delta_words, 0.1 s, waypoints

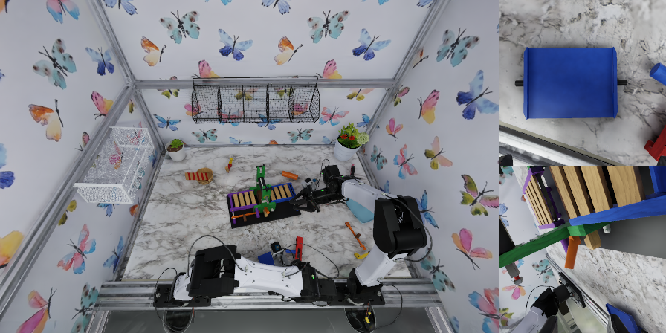R 183 767 424, -86 51 -2, 49 83 -26, 34. L 108 817 180, -13 89 44, 93 -5 36, 94. Camera 881, 0 78 63, 100 0 0

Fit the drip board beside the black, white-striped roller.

R near 1 tipaway 0 open 1 L left 12 down 9 away 7 tipaway 1 tipleft 4 open 1
